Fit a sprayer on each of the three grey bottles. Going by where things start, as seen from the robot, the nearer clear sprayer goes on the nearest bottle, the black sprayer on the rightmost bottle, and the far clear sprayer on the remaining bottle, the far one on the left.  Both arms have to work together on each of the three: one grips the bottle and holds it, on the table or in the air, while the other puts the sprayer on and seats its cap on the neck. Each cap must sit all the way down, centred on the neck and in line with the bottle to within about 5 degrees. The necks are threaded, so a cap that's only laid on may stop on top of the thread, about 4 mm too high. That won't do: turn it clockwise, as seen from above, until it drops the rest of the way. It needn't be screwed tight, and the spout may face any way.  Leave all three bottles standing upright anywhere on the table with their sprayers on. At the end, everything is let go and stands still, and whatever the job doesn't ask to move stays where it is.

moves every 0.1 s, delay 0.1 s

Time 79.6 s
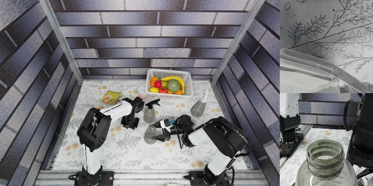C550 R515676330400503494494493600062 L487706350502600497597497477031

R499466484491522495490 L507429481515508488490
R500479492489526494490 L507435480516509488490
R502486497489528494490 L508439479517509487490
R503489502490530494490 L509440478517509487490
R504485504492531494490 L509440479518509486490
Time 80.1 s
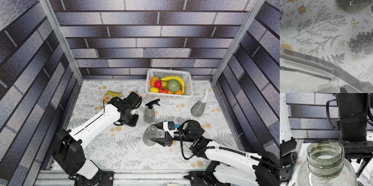C550 R514659321401502514514496599062 L490682344518597517594489467031

R505468502494531495490 L509439481519509486490
R507450499497530497490 L510436483520509485490
R509461504498524498490 L511438486520509486490
R511483510498518497490 L511440489519508486490
R511506515497513496490 L509448492517506488490
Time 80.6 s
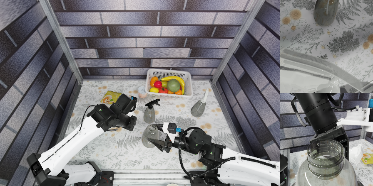C550 R513644318409505541541499591062 L493658334538585535585482451031

R507507509498508497490 L510450493517506488490
R505499504499504500490 L512447493518506487490
R504496501 L512449494518506487490
R503495500 L514444495519506485490
R502493499 L515442495521506484490
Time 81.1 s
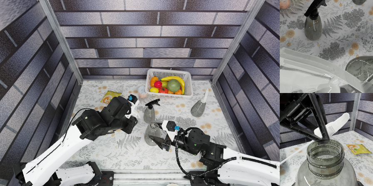C550 R514648320412511547547499588062 L496645330550575544579481442031

R502493499 L515446497519506485490
R501494498 L516443497520506484490
R500496499 L516440497521506483490
R499497499 L515445496519505484490
R499498499 L515441496520505482490
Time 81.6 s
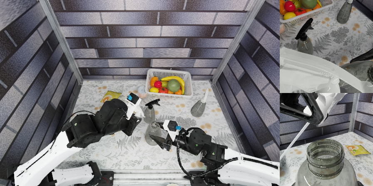C550 R515646320412509547547500588062 L500634327561562550572483433031

R499498499 L515437495521505481490
R499498499 L514440496519505482490
R499498499 L513436494520505481490
R499498499 L513433493521506480490
R499498499 L511439493519505482490
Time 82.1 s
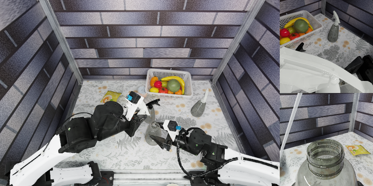C550 R515646320412509547547500588062 L507620323573543554563488424031

R499498499 L511435493520505481490
R499498500 L511432492520506480490
R499498500 L510438492518505481490
R499498500 L510440493517505481490
L510445494516505483490
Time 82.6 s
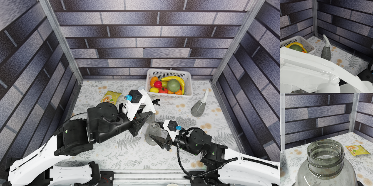C550 R515646320412509547547500588062 L511608321580525554557493418031

L510448495515504483490
L508453495513504485490
L508460497511503487490
L508467499508503488490
L508470500507503489490
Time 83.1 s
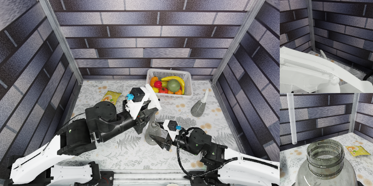C550 R515646320412509547547500588062 L516599321584512553554498416031

L508473500506503490490
L508475499506503490490
L508476500506502491490
L507476500506502491490
L505478500505502492490
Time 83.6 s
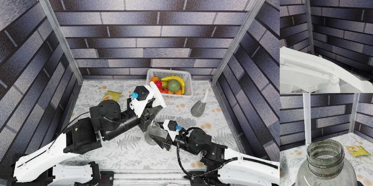C550 R515646320412509547547500588062 L520598322585509552553499415031

L502479498504502492490
L500478497504502492490
L499478497504502492490
L499479497504502492490
L499479497504502492490
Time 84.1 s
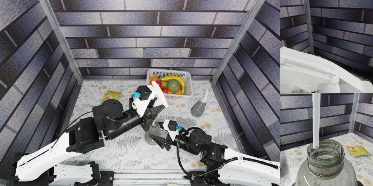C550 R515646320412509547547500588062 L521597322585508552552499415031

L498481498504502493490
L498485498503501495490
L498490499502501496490
L497494498
L497496499
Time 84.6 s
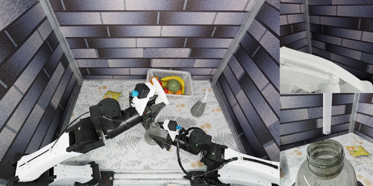C550 R515646320412509547547500588062 L521593322586501551551498414031

L498499499
hold
L501503501
L501503501
L501503501
L501503501
L501503501
L501503501
L501503501
L501503501
L500507500
L500511499500500502490
R500500499 L500522499
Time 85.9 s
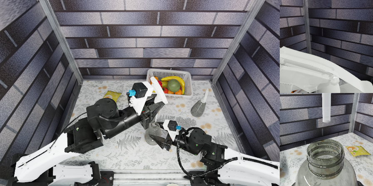C550 R515646320412509547547500588062 L521593322586500551551498414031

R500500499499501501490 L498527499
L497532498
L497531498502500497490
R501500502 L497516498503500495490
L498513498503500495490
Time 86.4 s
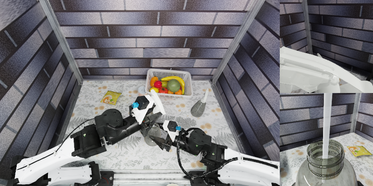C550 R514646320412509546546500589062 L520611322586507551551500414031

L498512498503500494490
L498518498503500495490
L499511498502500495490
L499505498502500495490
R500502499 L499502498502500494490
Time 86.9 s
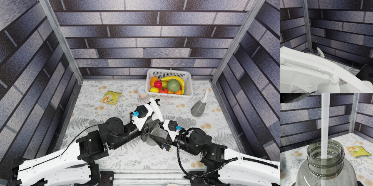C550 R515645320412508547548501588062 L521620322586506550551500414031

R500502499 L497504498502500495490
R500502500 L498505499502500496490
R500502500 L498502499502500496490
R500502500 L499501498502500496490
R500502500 L498501498502500496490
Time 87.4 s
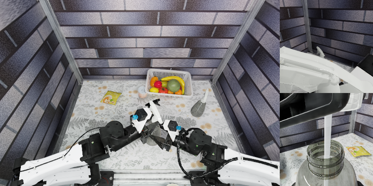C550 R514645320412508547547501588062 L520624322586505550551500414031

R500502500 L498501498501500496490
R500502500 L498501498501500497490
R500502500 L499498498501500497490
R500502500 L499496498501500497490
R500502500 L499495498501500497490
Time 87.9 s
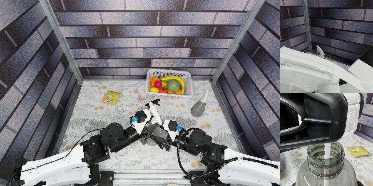C550 R514645320412508547547501588062 L520626322586504550550500414031

L498496499501500497490
L498496499501500497490
R500502500 L499497499
L499497499
L500498500
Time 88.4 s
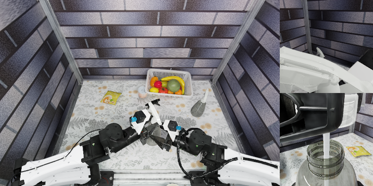C550 R514646320412508547547501588062 L520625321586501550550499414031

hold
hold
hold
hold
L500508499
L501514498
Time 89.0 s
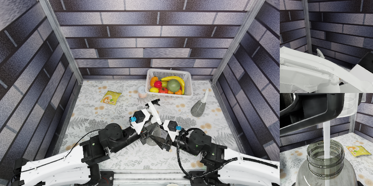C550 R514646320412508547547501588062 L520625322586500551551499414031

L501513498
L501509498
L500505498
L500506498
L500504498
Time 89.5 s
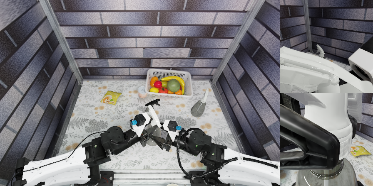C550 R514646320412508547547501588062 L520632321586502551551499414031

L500503499
L500504499
L500507499
L501508499
L501508499
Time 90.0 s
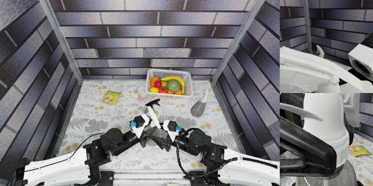C550 R514646320412509547547501588062 L520633321586499551551499414031

L501507499
L501507499
R500498500 L501507499
L501507499
L501507499
L501507499
L501507499
L501507499
R501498500 L502506499
R501498500 L502506499
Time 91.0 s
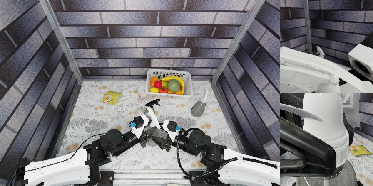C550 R514646320412509547547501588062 L520633321586498551551499414031

R501498500 L501506500
R501497501 L501505500
R501497501 L501505500
R500497500 L501505500
R500496499 L501504500
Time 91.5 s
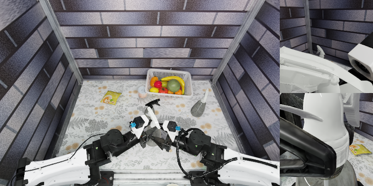C550 R514647320412510547547501588062 L520633321586499551551499414031

R500496500 L501503500
R500496501 L500503500
R500496501 L500502500
R500496500 L500502500
R500496500 L501503500
R500496501 L501502499
R500496501 L500502499
R500496500
R500496500
R501496501 L501502500
R501496501 L501502500
R500496501
R500496500
R500496500 L500495500
R501497501 L500492500
R501497501 L500490500
R501497501500494501490 L500490500500506499490
R500497500500487501490 L500491500501513499490
R500497499500487501490 L501493498501513498490
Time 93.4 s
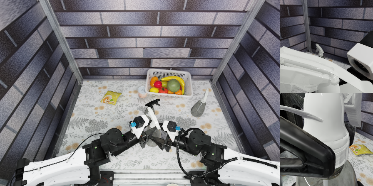C550 R514647320410510543543501590062 L520633321588501547547499412031

R499497497500490501490 L502497495501510498490
R499495496500493501490 L502501494500507499490
R499495496500495501490 L501504496500506499490
R499496498500496501490 L502504497500504499490
R500496499500492501490 L502503498500509499490
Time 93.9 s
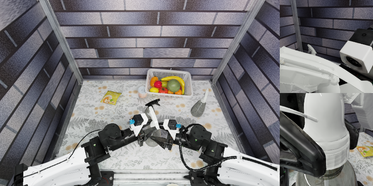C550 R514647319407510535535502594062 L520634320592501539539499408031

R500496500500488501490 L501501498500513499490
R500495500500484501490 L501500498500518499490
R499493497501481502490 L501498495500521499490
R499490494501479503490 L502497492500523498490
R499488492502478504490 L502496490500524498490
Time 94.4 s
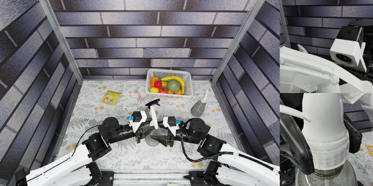C550 R514649320403512521521504598062 L520636322597502525525499403031

R499486491503477504490 L502493489501525498490
R499486491503477504490 L502491488501525498490
R500487491503482504490 L502492488501519498490
R500489490503488504490 L501494487501514498490
R500491490503492503490 L501497488500509499490
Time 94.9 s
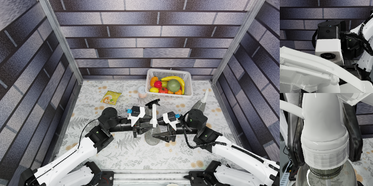C550 R514648320401511499500505600062 L520634321600500501501499400031

R499492492502495503490 L501499492500506500490
R499493495502496502490 L501500496499504500490
R499493497502497502490 L501500498
R499494498 L502500498
R500495499
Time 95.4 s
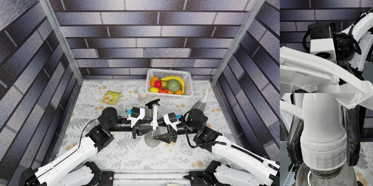C550 R514647318401509495495504600062 L520634319600499496496500400031

R500496500
R500498501
R500498501
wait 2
L500502501
L500502501
R500499501500503500490 L500497501500496501490
R500499501500506500490 L500493501500494501490
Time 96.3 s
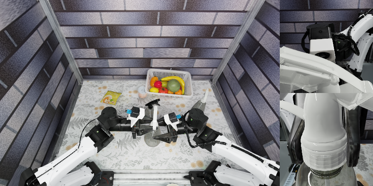C550 R514646318401508494494503600062 L520633319600498495495499400031

R500499501500506500490 L500493502500493501490
R501500501500512500490 L501496503500487501490
R501502502499518499490 L500499504500481500490
R501505503498523499490 L500502505500476501490
R502513506495527498490 L500509509498473503490
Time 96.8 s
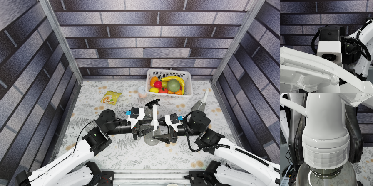C550 R513641316400504504504497600062 L520627316600495508508501400031

R504521512493529496490 L500515515497471504490
R504525515491531495490 L499519517497469505490
R504526515492531495490 L498520518497469506490
R504527514492530495490 L498521516497469507490
R505529513493530495490 L498522515497469507490
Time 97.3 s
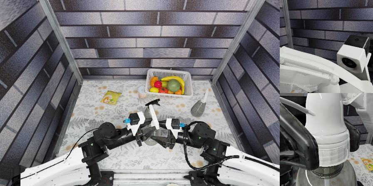C550 R513639317405502531531498595062 L520625317593492536536498407031

R505528512493529494490 L498522514498470508490
R506528512494529494490 L499521513498470508490
R506526512495529495490 L499519513499470507490
R506521510497521496490 L499517510499478506490
R505516508498514497490 L500514507500487505490
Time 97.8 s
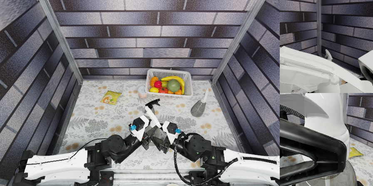C550 R514643319421507562562501579062 L519630321574497567567497426031

R504511505499507498490 L500511504500494503490
R502510502499504499490 L500509501501497501490
R502509501 L500508500
R502508500499496499490 L500507499501505501490
R502508500499489500490 L501507499501512502490
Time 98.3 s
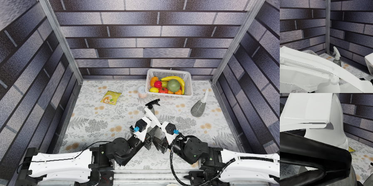C550 R514644320424508565565500576062 L519632322571498570570497429031

R501507498499482500490 L502506497501519502490
R501507496499479499490 L505507494500523503490
R500505492500477499490 L505507491500525503490
R500505491500476500490 L505507490500526502490
R500506490499476499490 L505508489500526502490
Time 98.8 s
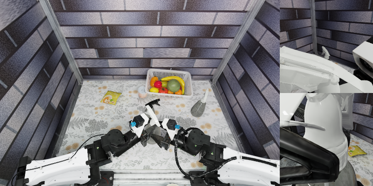C550 R514645322412509547547501588062 L519632323586498552552499414031

R501505489499475500490 L505507488500526502490
R500504488499475500490 L504505487500526502490
R500504489500475500490 L503504488500526501490
R500502491500482501490 L502501489500519500490
R500499490500487501490 L502498488501513499490
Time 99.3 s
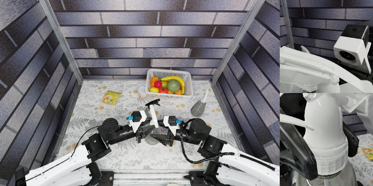C550 R514647322404510525525503597062 L520635323596500528528498404031

R500496489501491501490 L501497487502509499490
R499496489501493501490 L501499490501507500490
R500498492501495501490 L501499492501505500490
R500499495500496500490 L501498494501504500490
R501499496 L500498496
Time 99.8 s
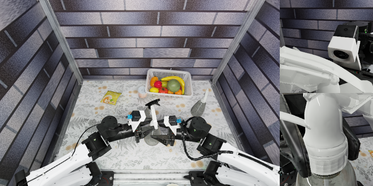C550 R514646319402509518518502598062 L520634320598499521521498402031

R501500497 L500499498
hold
hold
hold
hold
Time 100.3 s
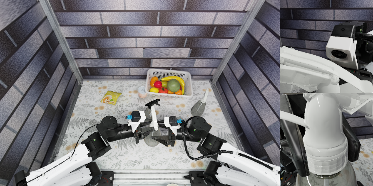C550 R514646318402509516516502599062 L520634319598499519519498402031

hold
L500497501501499500514
L500495501
L500495502501499500514
R499503501 L499492503501498498500
R498505501 L499491503501498497500
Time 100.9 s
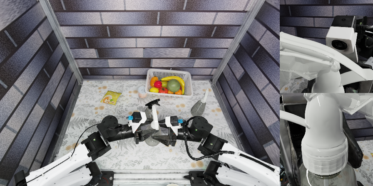C550 R515644318402507516516501599062 L520635319598502518518499402045

R498506501 L499490503501498497500
R498506502 L499490503501498496500
R498506502 L486489497501493496500
R498506502 L472488492501488496500
R499505501 L471491492501488497500
R500520506499498499490 L468489490501489497500
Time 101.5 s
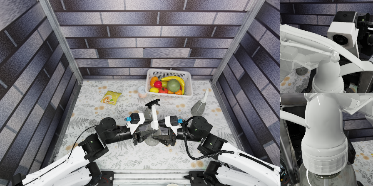C550 R514644318401507516516501599062 L516635318597503523523499403045

R500538510498494497490 L469490493501489497500
R500553509496491496490 L469492497501488497500
R500563503495487495490 L465489495502490495500
R501559498497484496490 L464487495502492495500
R501551496498484498490 L466487495502494495500
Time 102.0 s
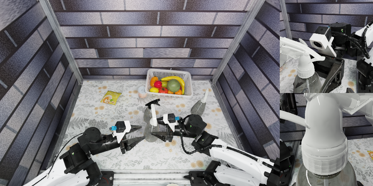C550 R514656327401507514515502599062 L502635311595504531531498405045

R502550495499484499490 L477486498503495495500
R503550494500483499490 L488485497503498495500
R504548495500484499490 L495482498504499494500
R504548495500485499490 L495478499505498493500
R505546493501486500490 L495475500506498492500
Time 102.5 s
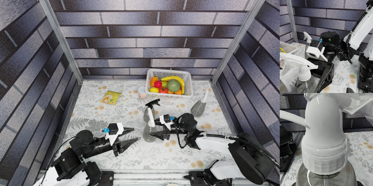C550 R513673333400507503503503600062 L498638311594509532533496406045

R506543491500487499490 L495474501506498491500
R506538490500488499490 L495474501507498491500
R506531490500489499490 L496475500506498492500
R505529491499490499490 L498480500505499493500
R505525492498491499490 L499487500503499496500
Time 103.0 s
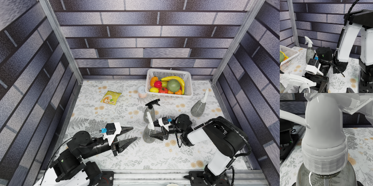C550 R514685336400507495495501600062 L497633310594502533533498406045

R505522490498492498490 L499495501
R505520488497493498490 L500499501
R505521487496494497490
R505523487495495496490
R505524488494495496490
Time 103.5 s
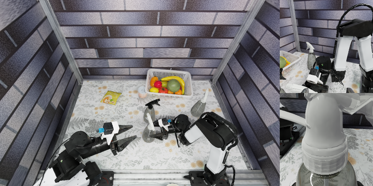C550 R514688336400505492492498600062 L497631311594499534534499406045

R505524488494496496490
R505523488494496496490
R506520488493496496490 L501502500
R506517488494496496490 L501502500
R506516488493496496490 L501502500
